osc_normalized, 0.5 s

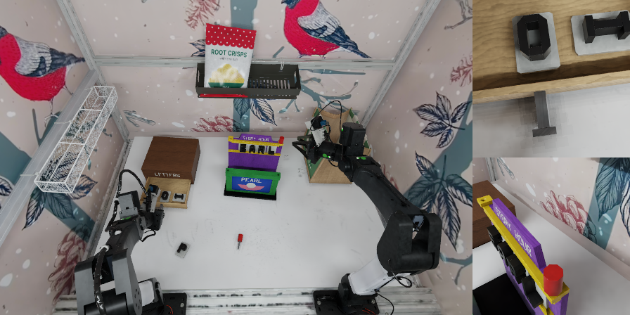R 458 -176 284, 63 71 -31, 75 -66 0, 29. L 296 343 60, 57 -11 -81, -21 -98 -2, 45. Camera -128 72 919, 63 -3 -78, -2 -100 2

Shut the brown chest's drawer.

[0.000, 0.000, 0.000, 0.000, 0.000, 0.000, 0.36, 0.022, -0.023, -0.160, -0.021, 0.000, 0.056, 0.03]
